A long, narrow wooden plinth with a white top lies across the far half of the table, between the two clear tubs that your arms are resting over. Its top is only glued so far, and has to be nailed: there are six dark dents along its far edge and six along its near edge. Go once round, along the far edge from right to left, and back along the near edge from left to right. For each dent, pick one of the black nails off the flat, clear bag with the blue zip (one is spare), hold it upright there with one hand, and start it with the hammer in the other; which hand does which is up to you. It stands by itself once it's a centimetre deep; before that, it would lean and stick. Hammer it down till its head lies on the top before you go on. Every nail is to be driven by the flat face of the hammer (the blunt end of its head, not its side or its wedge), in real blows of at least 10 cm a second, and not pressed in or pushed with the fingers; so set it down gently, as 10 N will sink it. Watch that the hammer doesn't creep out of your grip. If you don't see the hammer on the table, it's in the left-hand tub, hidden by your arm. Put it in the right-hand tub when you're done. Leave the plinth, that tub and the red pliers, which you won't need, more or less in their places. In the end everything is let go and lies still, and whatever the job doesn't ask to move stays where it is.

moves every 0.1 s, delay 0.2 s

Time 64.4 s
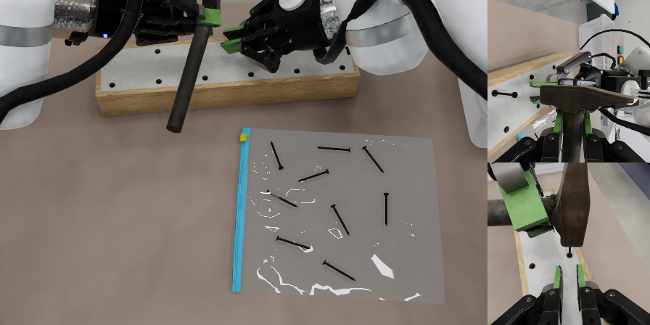C564 R497693399423562515510490599017e579596292 L490677396589541518544411488023e407591286

R512506476514478472500 L495517501
R511501478515478473500 L514481497
R512497478516477475500 L508493497
R512498479517476475500 L489527501
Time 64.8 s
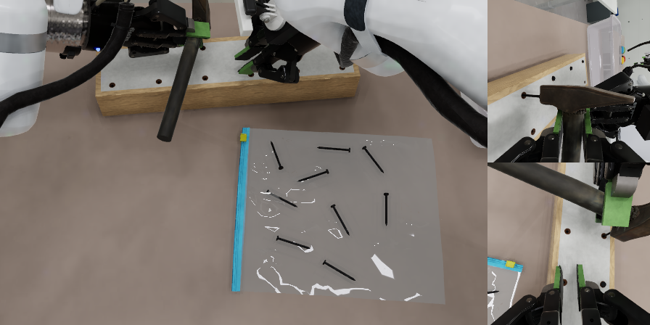C564 R501695389450586508469473591017e578592285 L489681397590540518543411487023e407593290

R512499479517476477500 L488526502
R512498481518475479500 L511485499
R512496480518473481500 L508496497
R512497480518473482500 L491526500
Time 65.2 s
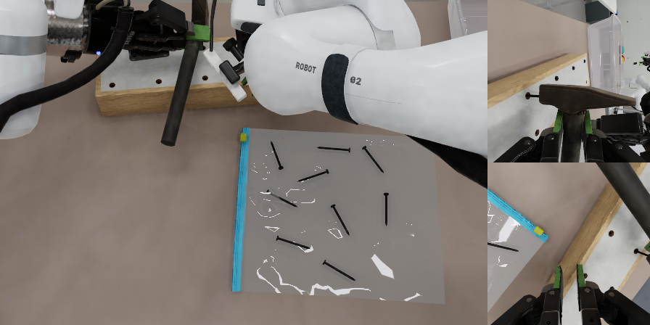C564 R505695380476596517428471563017e579589277 L488684397590541518543411487023e408594291

R511498480517472484500 L491525502
R511500479516470485500 L517485498
R512504479515469486500 L523474494
R511507478515469487500 L509491494
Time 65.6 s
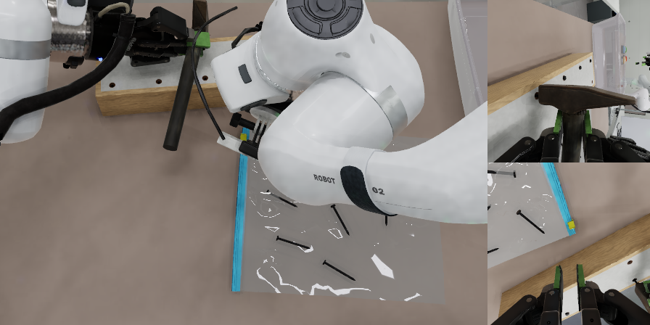C564 R508696372489594533403483518017e583585270 L489687397590540517543410487023e408594291

R509514483512473491500 L478528504
R507519488509477493500 L470540509
R505517496505488496500 L481510505
R503514498502498499500 L495473500
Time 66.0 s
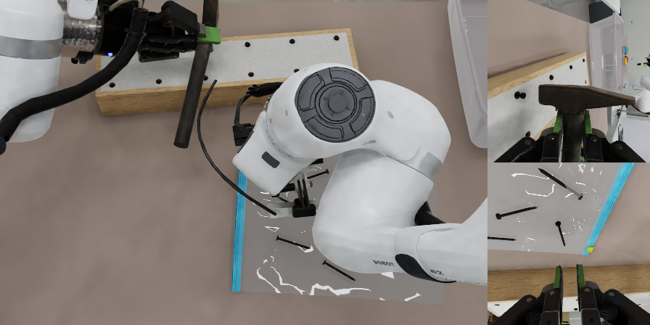C564 R512703364488589544404500473017e586584267 L485692398590541518543411488023e408593288

R500504500 L500466498
L499480497
R501496502 L497503498
R501497501 L499503500
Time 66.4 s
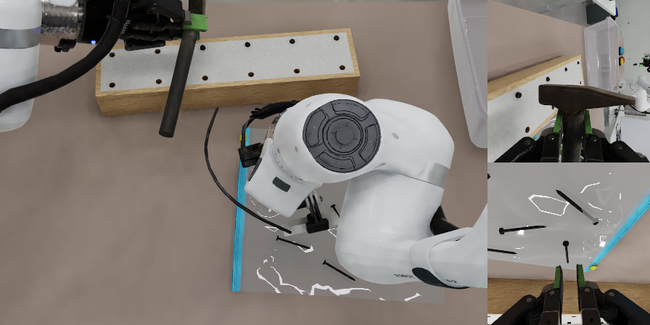C564 R512706363488589545404501472017e585585268 L484683398589541518543411488023e406592288

R501498500 L501498500
hold
hold
hold
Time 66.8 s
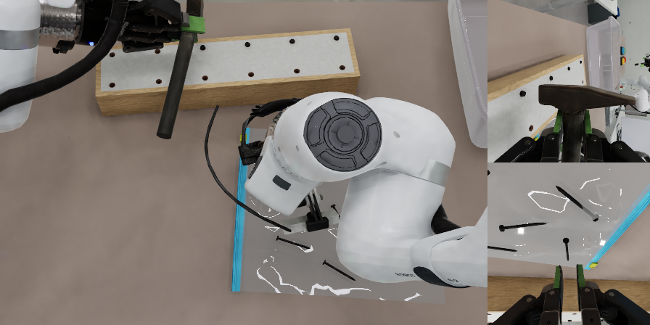C564 R512706363488588545404501473017e585585268 L484683398589541518543411487023e407592288

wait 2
L513505496498503500490
L526511492497506499490
L522509495498505500490
L506504502
L484512506
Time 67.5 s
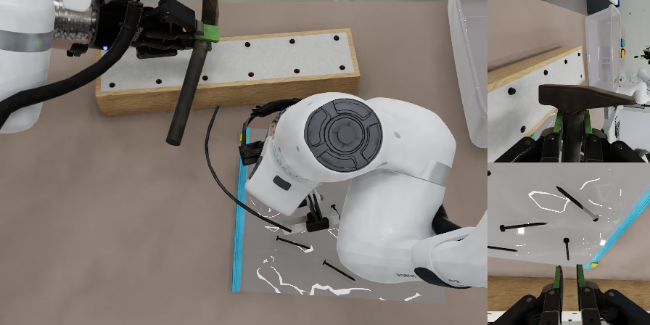C564 R512705363488588545404501473017e585584268 L492686395591541511542410487023e408594290

L475529506
L481511503
L493474501
L500466499
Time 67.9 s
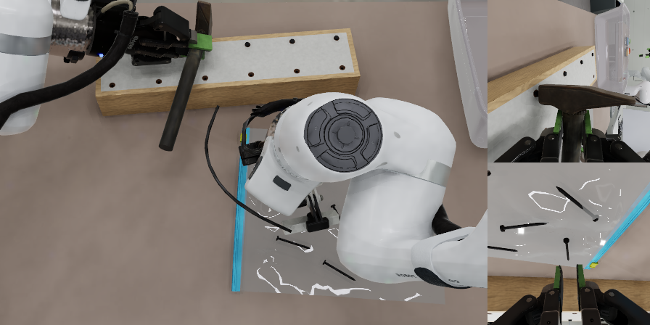C564 R512705363488588545404501473017e585584268 L484692397591540511542410487023e408595292

L499480498
L497504500
L499503501
L501498501
